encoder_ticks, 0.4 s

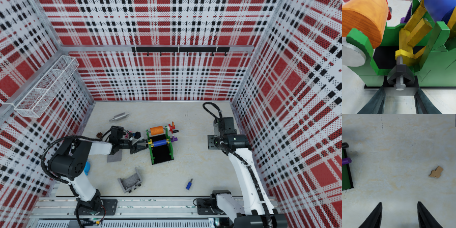R joints 2 61 63 -62 1 1, 256 -297 202, 50 1 -87, 1 -100 0, 50. L joints -13 101 40 17 53 40, 323 87 59, 22 -88 -42, -97 -24 -1, 40. Camera -124 -71 879, 65 0 -76, 0 -100 0
2072,2745,2763,1343,2058,2062,50,1898,3201,2498,2245,2656,2501,40

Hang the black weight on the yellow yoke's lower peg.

2072,2745,2763,1343,2058,2062,51,1932,3287,2495,2390,2724,2465,0
